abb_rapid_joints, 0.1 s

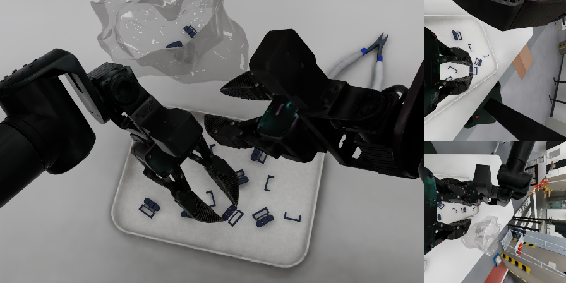R joints -49 -42 59 -117 -59 47 -3, 468 41 192, 42 68 -60, 87 -50 4, 37. L joints -53 29 -73 -61 10 -21 -78, 373 39 43, -44 -55 -71, -77 64 -2, 27. Camera 152 -6 852, 37 8 -92, 3 -100 -7
T_ROB_R: MoveAbsJ [-48.6,-42.3,58.6,-117.4,-59.0,47.2,-3.2], vmax, fine, tool0;
T_ROB_R: g_MoveTo 36.8;
T_ROB_L: MoveAbsJ [-52.9,29.1,-73.2,-61.3,10.1,-20.8,-78.1], vmax, fine, tool0;
T_ROB_L: g_MoveTo 27.3;

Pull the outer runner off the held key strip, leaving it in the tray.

T_ROB_R: MoveAbsJ [-45.5,-46.5,58.4,-123.1,-60.9,47.7,-6.0], vmax, fine, tool0;
T_ROB_R: g_MoveTo 37.1;
T_ROB_L: MoveAbsJ [-52.1,30.1,-72.6,-62.2,11.1,-20.0,-77.3], vmax, fine, tool0;
T_ROB_L: g_MoveTo 16.1;
